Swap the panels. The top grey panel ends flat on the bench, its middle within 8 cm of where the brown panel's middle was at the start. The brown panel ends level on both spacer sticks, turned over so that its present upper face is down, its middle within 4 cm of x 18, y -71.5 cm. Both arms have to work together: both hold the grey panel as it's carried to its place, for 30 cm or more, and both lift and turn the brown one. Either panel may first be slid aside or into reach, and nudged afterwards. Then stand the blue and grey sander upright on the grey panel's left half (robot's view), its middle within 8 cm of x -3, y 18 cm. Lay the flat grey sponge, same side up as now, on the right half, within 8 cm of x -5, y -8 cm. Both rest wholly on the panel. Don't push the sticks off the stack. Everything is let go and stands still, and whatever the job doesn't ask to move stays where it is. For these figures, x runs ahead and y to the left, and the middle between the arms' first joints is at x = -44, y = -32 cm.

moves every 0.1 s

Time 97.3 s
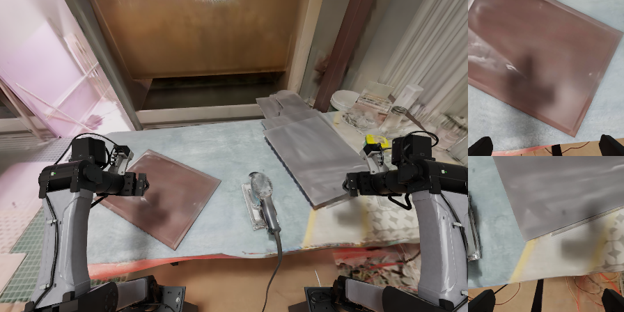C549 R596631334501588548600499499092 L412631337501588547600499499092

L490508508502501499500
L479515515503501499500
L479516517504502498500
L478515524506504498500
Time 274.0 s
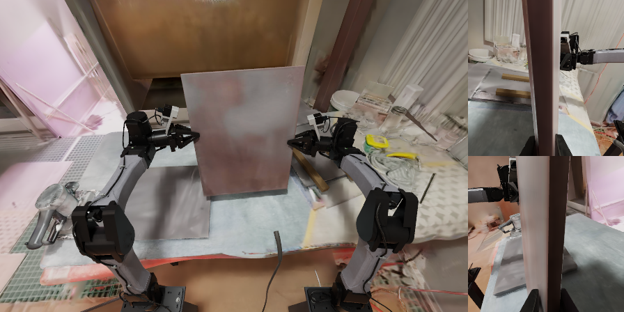C549 R546625382401501517516527595017 L465611378598503520520473406017

R498507507498506500490 L503493504494502495490
R498510507497506501490 L503497505493502495490
R499511508497506501490 L503501506493502495490
R499513509496506501490 L503506506492501496490
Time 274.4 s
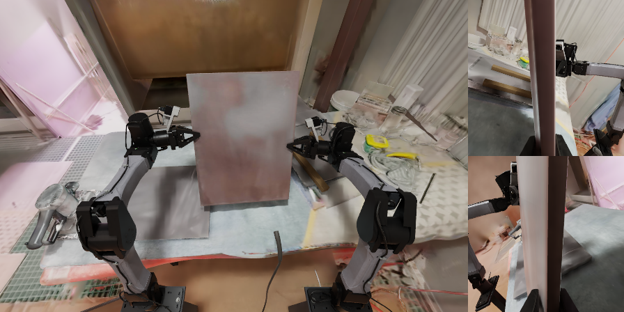C549 R546630380401501516515548587017 L465613380598502518517453413016

R499513509496507500490 L503510507492501496490
R499516509496507500490 L503514507492500496490
R499519510496507500490 L503517507491500496490
R499522510496507501490 L504520508491500496490
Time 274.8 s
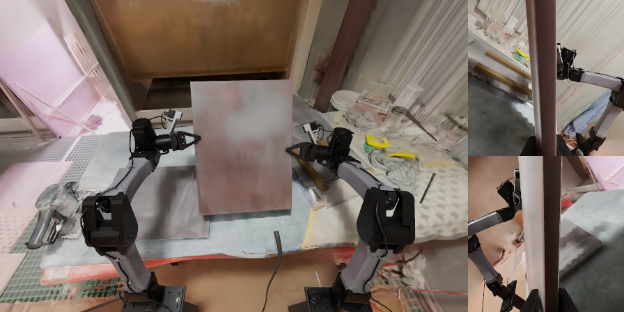C549 R546636379401501516513567573017 L464620382598501518514435425016

R499524511496507501490 L504520508491500495490
R499525512496507501490 L505521508491500495490
R499526513496506500490 L505521507491500495490
R499527514496506500490 L505520507490499495490
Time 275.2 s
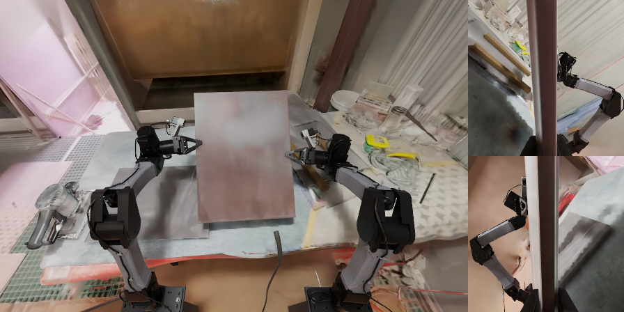C549 R546641378401501517510581557017 L464629384599500517510420441016

R499530514495506500490 L506520506490499495490
R499535514494506501490 L507522506489499495490
R498538514493506501490 L507523506487499495490
R498540514492506501490 L507523506487499495490
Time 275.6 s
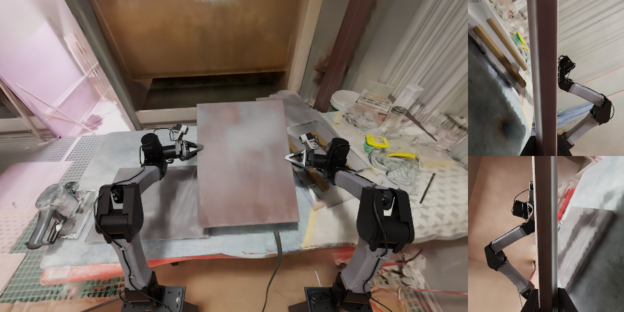C549 R546645377401501517507592539016 L464639386599500516507409458016

R498540514491506501490 L507521505486499495490
R498540514491506501490 L507519504487499495490
R498540513491505501490 L507519504487498495490
R498540513491505501490 L507519503487498495490
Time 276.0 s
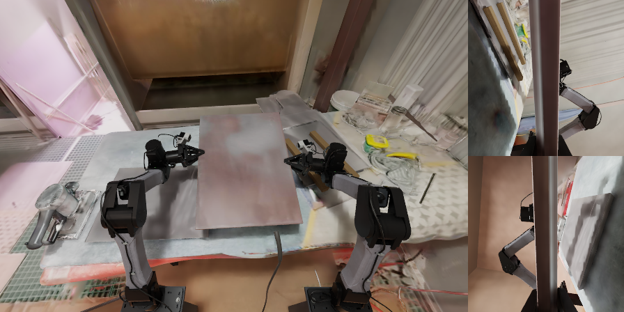C549 R546651376401500517503598518016 L464648387599500516503402480016

R498540512491506501490 L507519503486498494490
R498540512490506501490 L507518503486498494490
R498541511490506501490 L508517503486498494490
R498541511489506501490 L508515502485498494490
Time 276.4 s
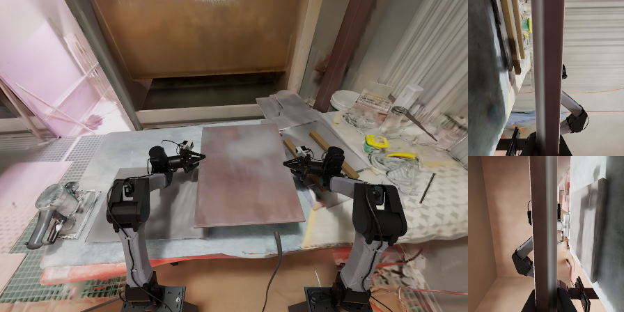C549 R546656376401500517500600497016 L464656387599499516499400502016

R498539511489506501490 L508516502485498494490
R498539510488506501490 L508518501486497494490
R498541510488506501490 L508519501486497494490
R498542510490506500490 L508518501487497495490
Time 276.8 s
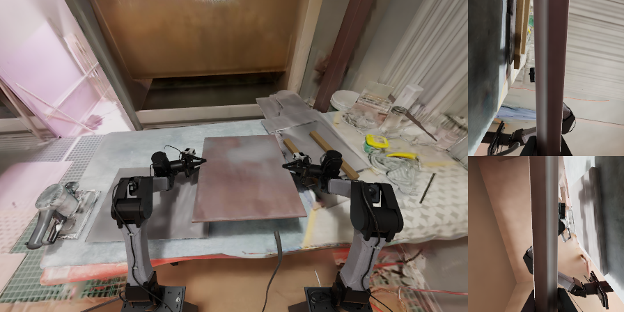C549 R546661376401500517496597477016 L464664387599499516495403523016

R498542510492506500490 L508517501489496495490
R498541509493507499490 L508515501491496496490
R498540509494507499490 L508515501491496496490
R498536509496507499490 L508510503494496496490
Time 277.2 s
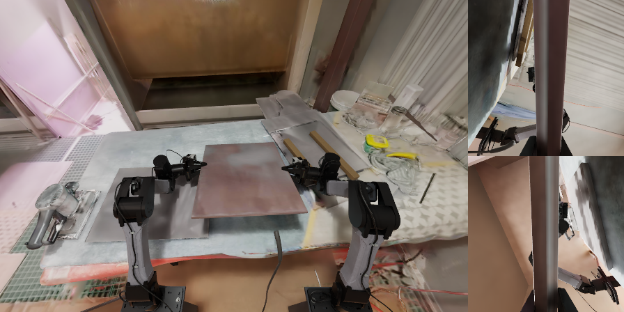C549 R546665376401500517494594466017 L463669387599500516494406533017

R498534509499507499490 L508506504496496496490
R499532509501507498490 L508503504498496496490
R498530509502507498490 L508501504499496497490
R498530509502507498490 L508501504500496497490
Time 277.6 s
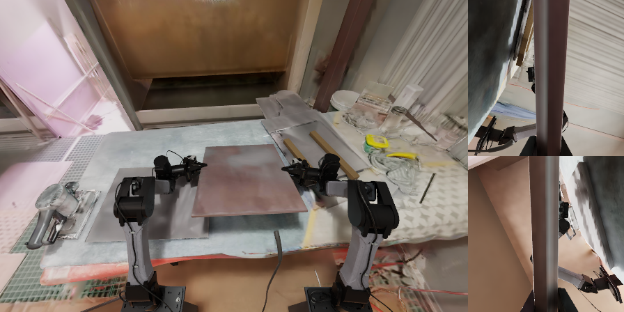C549 R546666376401500517494593464017 L463670386599500516494407536017

R498530509503507498490 L507501504500496497490
R498530509503507498490 L507500504500496497490
R498530509503507498490 L507500505500496497490
R498530510503507498490 L507500505500496497490
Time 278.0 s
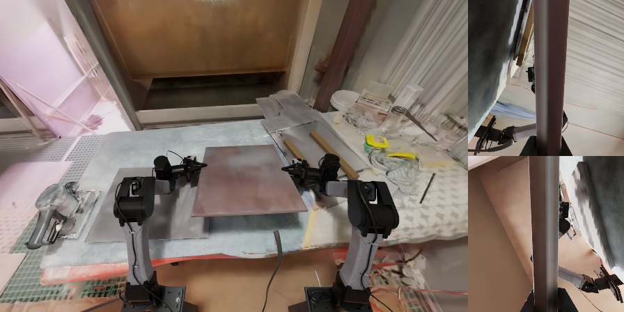C549 R546666376401500517494593464017 L463670386599500516494407536017

R498529510503507498490 L507500505500496497490
R498529510503507498514 L507500505500496499490
R498529510503507498507 L507500505500496499490
R498530510504507498500 L507500505500496499490
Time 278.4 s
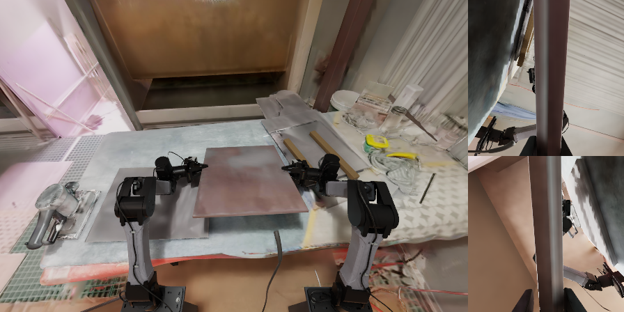C549 R546666375401500516493591459026 L464671386599500516494407536017

R499530511508507497500 L504495505500496499490
R499529511510508497500 L503494505501496499490
R499529511510508496500 L502494505501496499490
R499529511511508496500 L502494505501496499490
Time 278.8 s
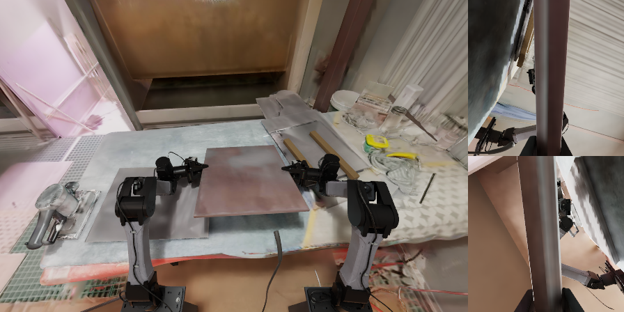C549 R546666375401500516493590457024 L465672386599500517494407537017

R497529510510507496500 L505494503501498499490
R495529510511507496500 L508493502
R493528509512506497500 L510492500502500499490
R491528508512506497500 L513491498502501499490
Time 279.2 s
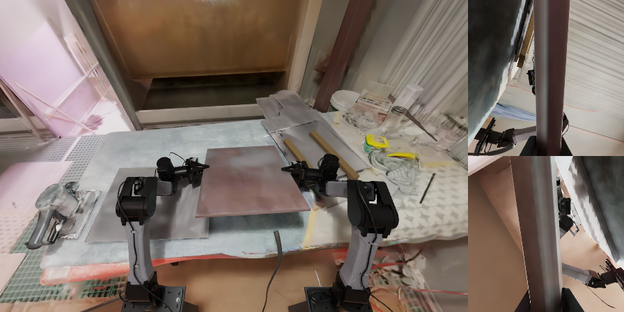C549 R546666375401500515493589455024 L466672386598500517493407537017

R489528508512505496500 L514490496502503499490
R488528507513505496500 L515490494502504499490
R488529507512505496500 L516490492502505499490
R500500500500500500500 L500500500500500500490
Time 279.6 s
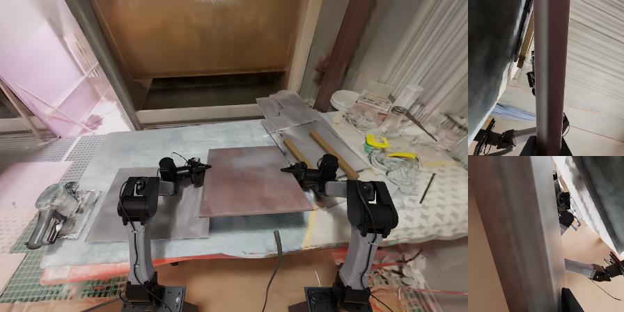C549 R545667373401499512493586449024 L468673386599500517493408537017

R500500500500500500500 L500500500
R502501502
R502502502507501500500 L499497500
R503503502510501499500 L499495501506500501490
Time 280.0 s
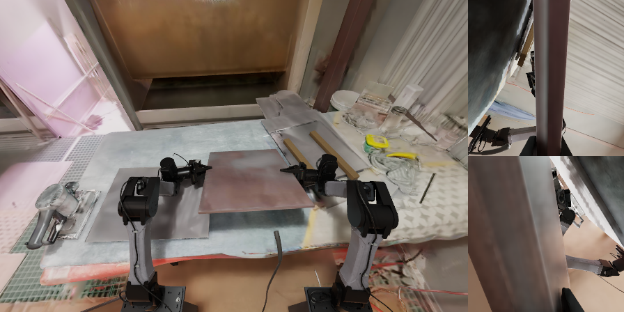C549 R544667373401500512493580440024 L469674386599501516493411544017

R503504502512501499500 L498494501508500501490
R503505502513501499500 L498493501509500501490
R503506502513500499500 L499493501509500501490
R504507502513500499500 L499493501509500501490
R504507502513501499500 L499493501509500501490
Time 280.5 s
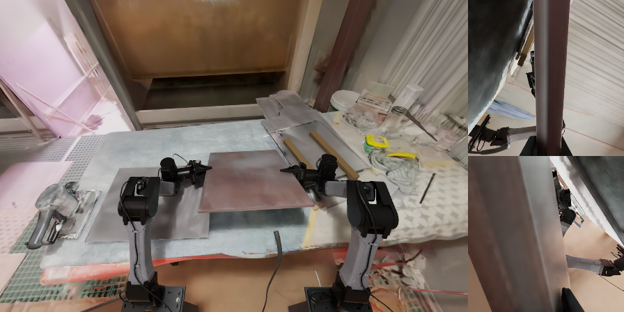C549 R544667373401500512493579439024 L469675386599501516493411545017

R504508502514500499500 L499492501509500501490
R504508502514500499500 L498491501510500501490
R505509502514500499500 L498492501509500501490
R505509502514500499500 L499492501509500501490
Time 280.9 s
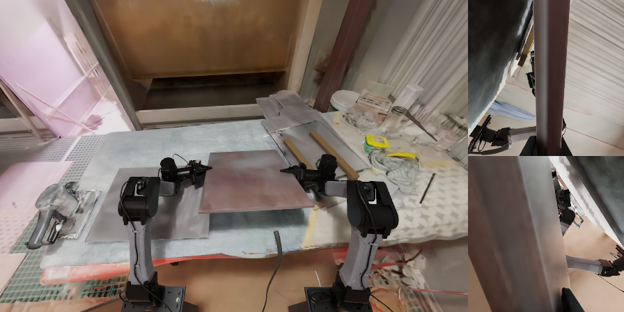C549 R544667373401500512493579440024 L469675386599501516493411544017

R505509502513500499500 L499492501508500500490
R505508502513500499500 L499492501508500500490
R505508502513500500500 L498491501508500500490
R505507502513500500500 L498490501509500500490
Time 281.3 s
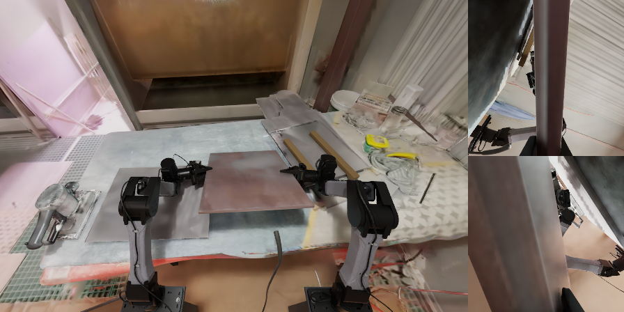C549 R544668373401500512493579439024 L469676386599501516493411545017

R505506502514500500500 L498489501509500501490
R505506502514500500500 L498488501509500501490
R505506502514500500500 L498488501509499501490
R505506502514500500500 L498488501509500501490
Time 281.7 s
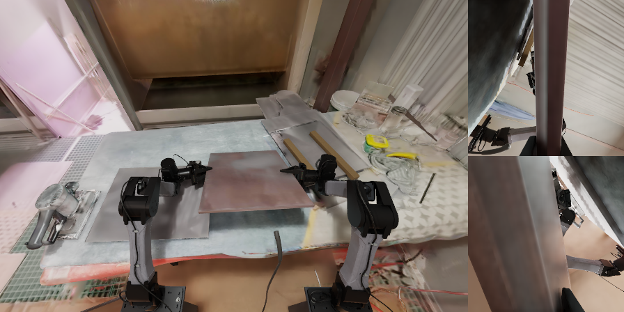C549 R544668373401500512493579439024 L469676386599501516493411545017

R505507502515500500500 L498489501509500501490
R505508501515500499500 L498489501509500501490
R505509501515500499500 L498489501510500501490
R505510501515500499500 L498488501510499501490
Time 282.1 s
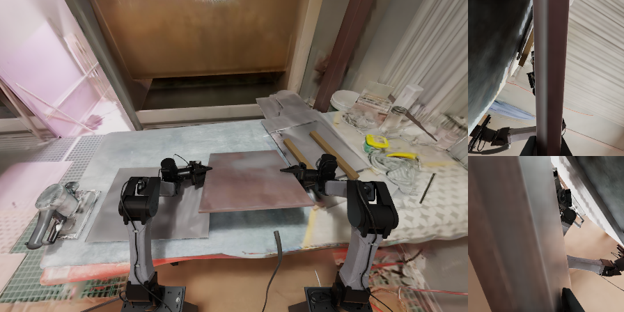C549 R544667373401500512493579439025 L469676386599501516493411545016

R504508498521503498487 L498489501510499501490
R504507495528506497487 L498489501510499501490
R504505493530506497478 L498489501510499501490
R504502496528507497480 L498488502511499501490
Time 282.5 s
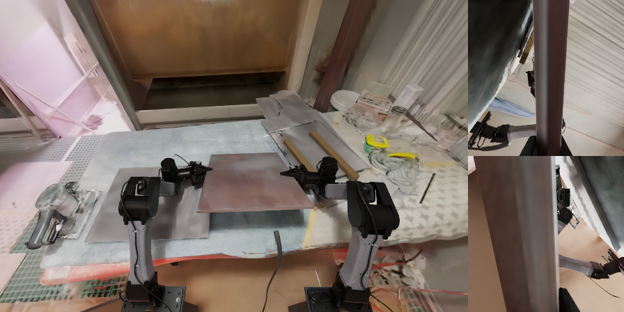C549 R544668370401499511494586450018 L469676385599501514494412547017

R504501502523507498482 L497487504512498501490
R504501506518508498484 L497487505513497501490
R503503507517507498484 L495492504510498501490
R501506508516506498484 L493496503509498501490
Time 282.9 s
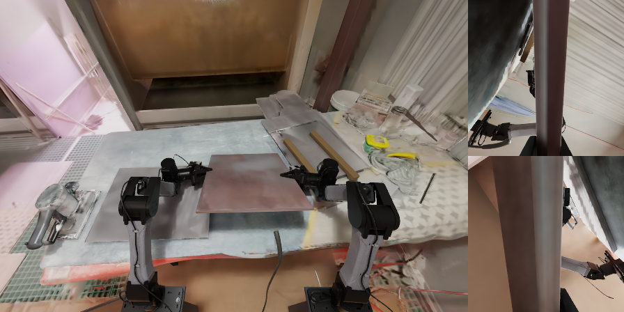C549 R544668369401499511494588452017 L469676384599501513495412547017

R499508508515506498490 L491501502507499501490
R498511509514505498490 L489504501505500501490
R496514509513505498490 L487508500504500501490
R495516509512504498490 L485511499502499502490
R494519509512504497490 L487514498501499501490
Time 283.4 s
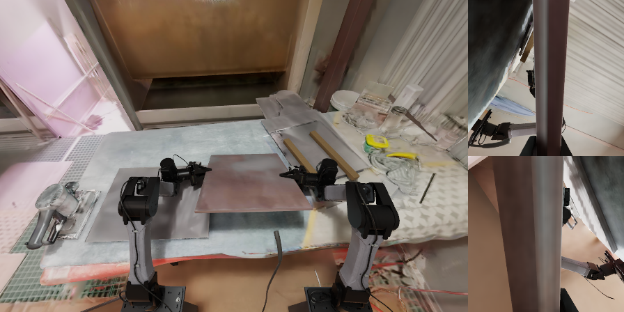C549 R543668369401499511494587452017 L468676384599501513495412548017

R494521509511503497490 L489516497500499501490
R496519509512503498490 L490513497501499501540
R498516510513504498490 L491510498501499501540
R499513510514504498490 L492509499502499501531
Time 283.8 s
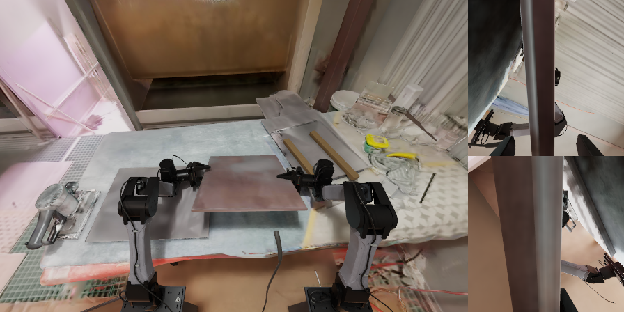C549 R541671369401501512495587451017 L467677384599501513495412547055

R503511508513502499490 L492510499
R505510506513501499490 L492511499
R505510507513501499490 L492512499
R506509507512501499490 L492512499497499501500
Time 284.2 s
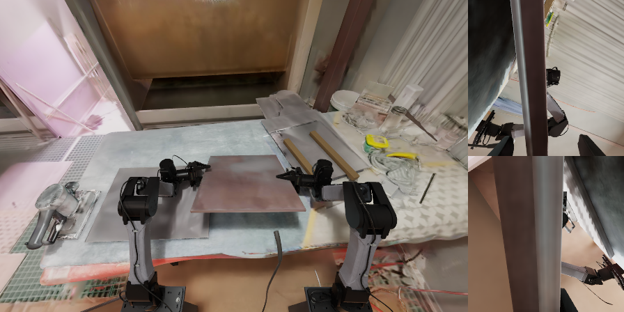C549 R540671369401501513495588452017 L467677384599501513495411545057

R506509507512501500490 L492512499497499501500
R506508508511502500490 L478509498497494501500
R505507507511501500490 L465507498496488501500
R505508507511501500490 L454503495496482501500
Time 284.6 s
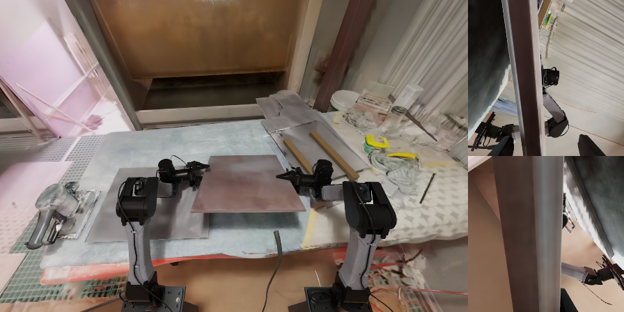C549 R540671369401501513495588452017 L465675383599501517494410543057

R505508507511501499490 L446501496496477502500
R506508507511502499490 L454493494502477504500
R506508507511502500490 L466486492506480506500
R506507508511502500490 L477485490510485510500
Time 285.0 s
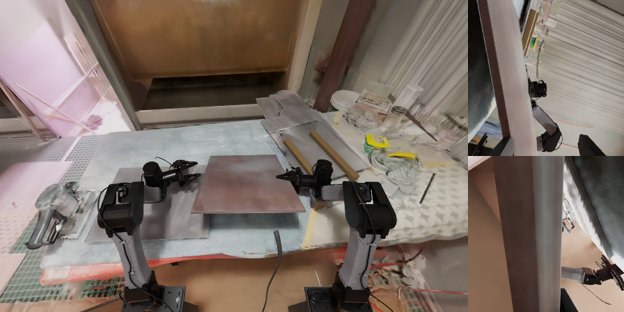C549 R540672369401501512495588452017 L455665382593501536489406532057

R506507508511502500490 L481488490511488513500
R506508507511502499490 L481497490511490515500
R505508507512501499490 L481504489510491516500
R505508507512501499490 L481510489509493516500
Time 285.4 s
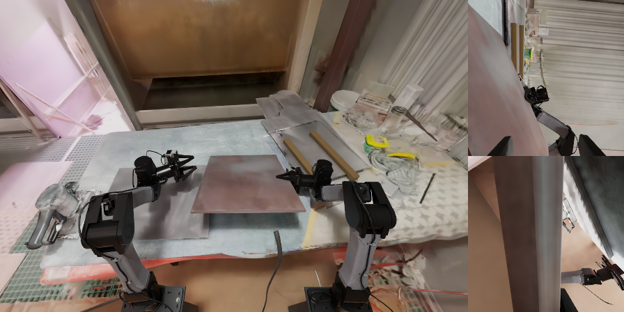C549 R540672369401501512495588453017 L453651379590502543499400506057

R505507507511502500490 L482512488508494517500
R506506508510502500490 L484512488509495517500
R506506508510502500490 L484511487509495518500
R506507507511502499490 L485510487510496518500
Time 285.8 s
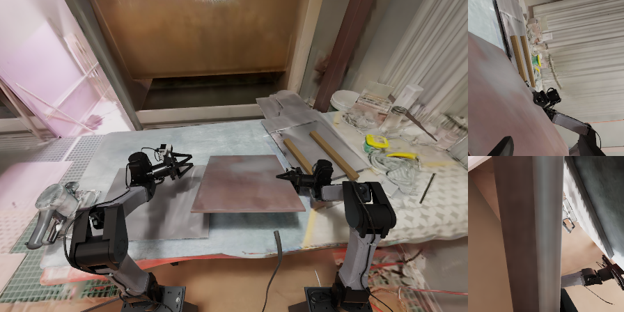C549 R540672370401501512495588452017 L452644376588506547515402485057

R506507507511502499490 L485509487511496518500
R506507507511502499490 L485507487511496519500
R506507507511502500490 L485505487512496519500
R505506507510502500490 L486504486512496520500
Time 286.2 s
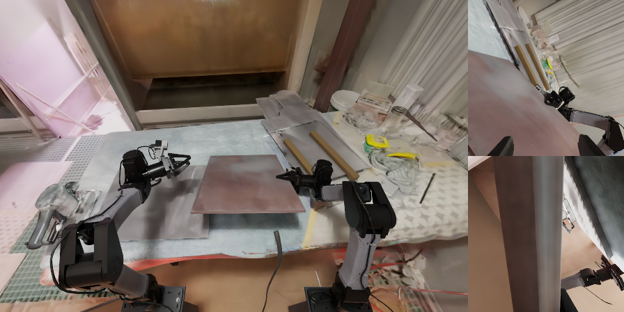C549 R540672369401501512495588453017 L451639372586510551531411466057

R505506507510502500490 L486504485512495520500
R506507507511501499490 L489506483512495520500
R506508507512502499490 L492507482511495521500
R506508506511501499490 L496510480510495521500
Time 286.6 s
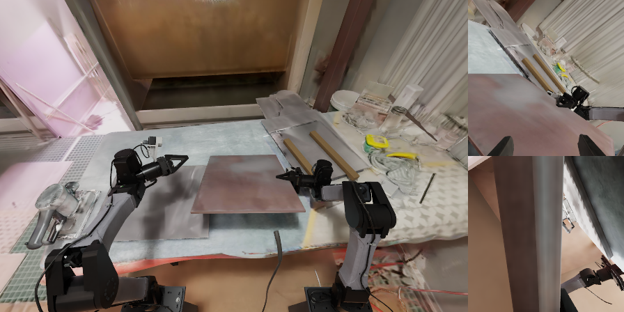C549 R540672369401501512495588453017 L450630367581512558547428449057

R505506507510501500490 L499513478508494521500
R506506507510502500490 L504516476507494522500
R506505507510502500490 L507521475506494523500
R506506507510502500490 L507526476504494523500
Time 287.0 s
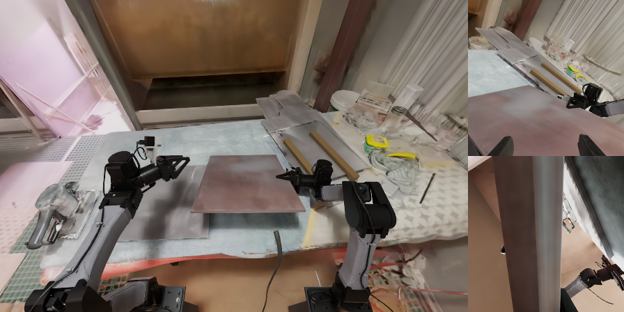C549 R540672370401501512495588452017 L454621358575512564561452437057

R506507507511501500490 L507529478503493524500
R505507506511501499490 L508531479502492525500
R505507506511501499490 L509532479501492526500
R505507506511501499490 L509533479501491527500
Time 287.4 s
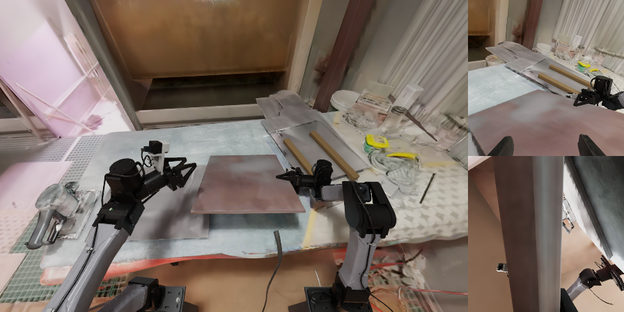C549 R540672369401501512495588453017 L461615349570513570571475434057

R506506507510502500490 L508534481500490529500
R506505507510502500490 L508535482500489531500
R506505507510502500490 L508534483500489532500
R506506507510501500490 L507531484501488533500
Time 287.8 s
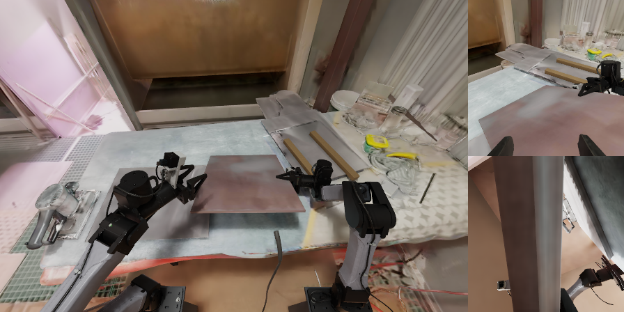C549 R540672370401501512495588453017 L470615339565519574576498435057

R506507507511501500490 L505525484503488534500
R505507507511501500490 L504524485504488536500
R505506506511501500490 L502525486504488537500
R505507506511501500490 L501528487504488539500
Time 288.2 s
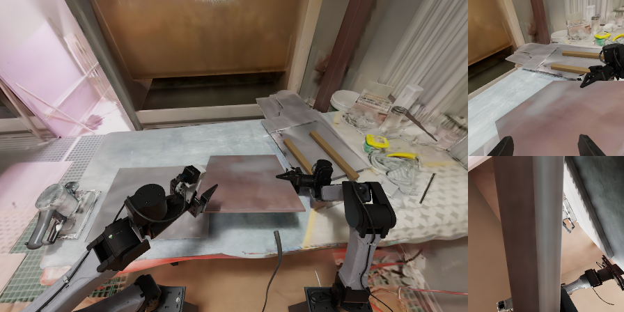C549 R540672370401501513495588452017 L479613329558522578576521438057

R506507506511501499490 L501530488503488541500
R506507506511501499490 L504534489503488542500
R506507506511501500490 L506536487503489544500
R506506507510501500490 L508539484502489545500
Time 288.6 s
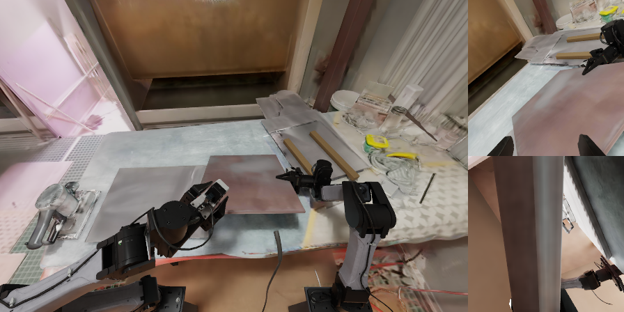C549 R540672369401501512495588453017 L487614320549529582570543443057

R505505507510501500490 L509538482503490545500
R505506507510501500490 L509539482503491545500
R505506507510501500490 L508541481503491545500
R506506507510502500490 L507541483503492545500
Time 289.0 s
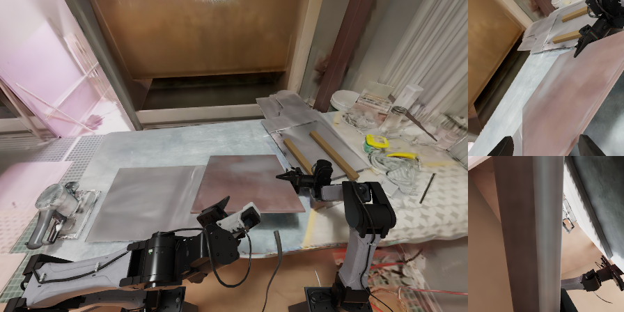C549 R540672369401501512495588453017 L498618310539538584555563446057

R506506507510501500490 L506541484504493545500
R506506507511501500490 L501541490505495546500
R506507506511501500490 L498540494506497546500
R506507506511501500490 L493539501506499546500
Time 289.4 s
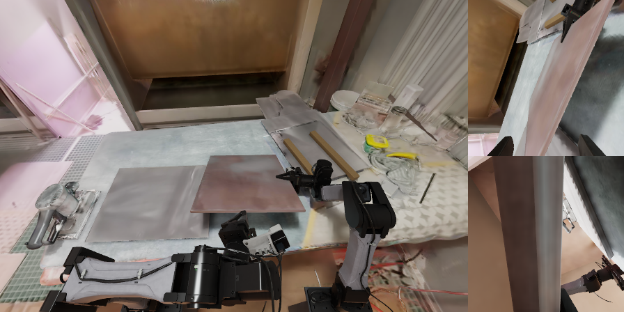C549 R540672370401501513495588452017 L506626304528544585536578448057

R505507506511501500490 L491538506507501546500
R505507506511501500490 L488540513507502546500
R505507506511501499490 L488541517507505547500
R506507506511501499490 L486534516506504540500
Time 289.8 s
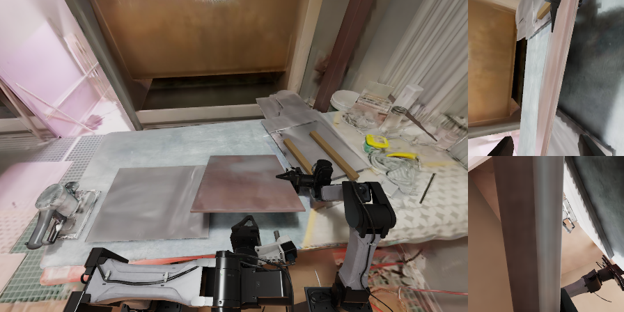C549 R540672370401501512495588453017 L509632303521546586514586451057

R506507506511501499490 L484529513504502534500
R506506507510501500490 L484525513504499527500
R505505507510501500490 L485523513503498524500
R505504507509501500490 L484523513503498523500
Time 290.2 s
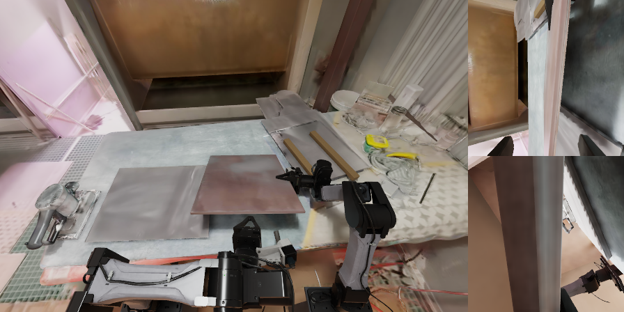C549 R540672369401502512496588453017 L509633304520546587507587452057

R506505507510501500490 L484523513503498523500
R506505507510502500490 L484523512503498522500
R506505507510501500490 L484523512503497522500
R505505507510501500490 L484523512503497522500
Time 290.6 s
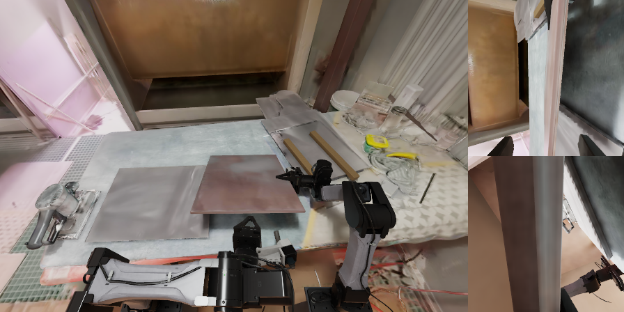C549 R540672369401501512495588453017 L509633304520546587506588452057

R506505507510501500490 L484523512503497521500
R506506507510501500490 L484523512503497521500
R506506507510501500490 L484523512503497521500
R505506507510501500490 L485523512503497521500
R505505506510501500490 L485523512502497521500
R505506507510501500490 L485520510502498520500
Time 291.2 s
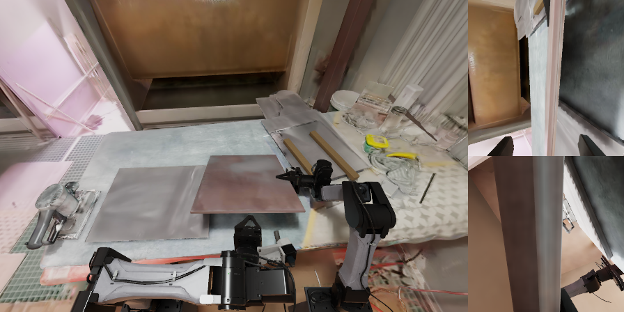C549 R540672369401501512495588453017 L509635305518545587505588453057

R506506507510501500490 L485516508502499518500
R506506507510501500490 L485515507502499518500
R506506507511501500490 L485515507501499517500
R505506506510501500490 L485514507501498517500
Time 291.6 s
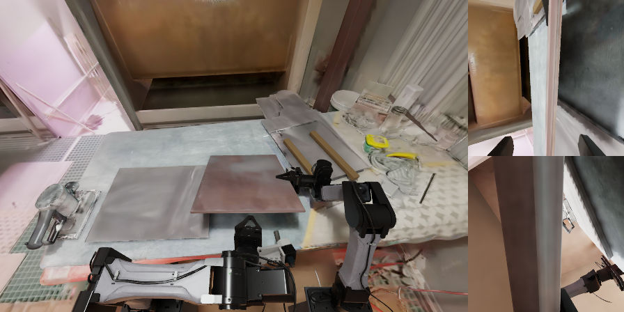C549 R540672370401501512495588453017 L509635305517545587503589454057

R505506506511501500490 L485514507501498517500
R506506506511501500490 L485514507501498516500
R506506507511501500490 L485514507501498516500
R506507506511501500490 L485514507501498516500
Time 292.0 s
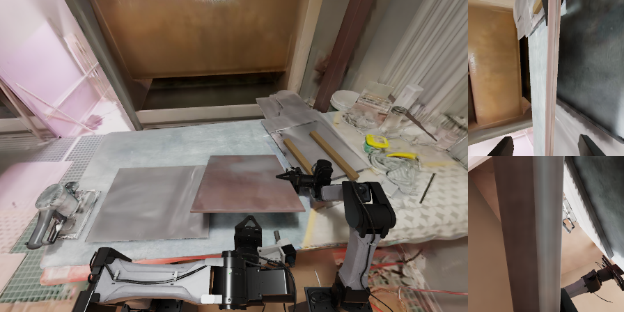C549 R540672370401501513495588452016 L509635305517545587503589454057

R505507506511501500490 L485514507501498516500
R505507506511501500490 L485514507501498516500
R505507506511501500490 L485514507501498516500
R506507506511501499490 L486513506501499515500
